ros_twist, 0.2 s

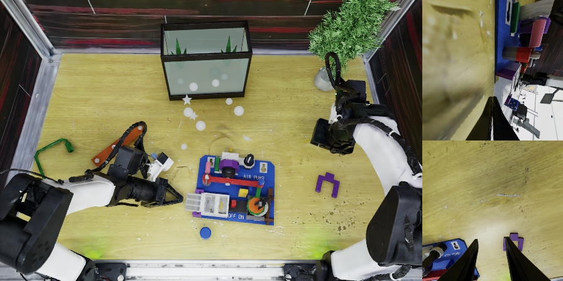R 346 -327 98, 21 -2 -98, -32 -94 -5, 45. L 203 77 25, -8 -83 -55, -7 -55 84, 0. Camera 4 -5 857, 42 -1 -91, 0 -100 1

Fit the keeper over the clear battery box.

right_twist: {linear: {x: -0.080, y: -0.120, z: -0.072}, angular: {x: 0.15, y: 0.88, z: -0.08}}
right_gripper: {position: 0.046}
left_twist: {linear: {x: -0.002, y: -0.002, z: 0.000}, angular: {x: 0.00, y: -0.01, z: -0.01}}
left_gripper: {position: 0.000}
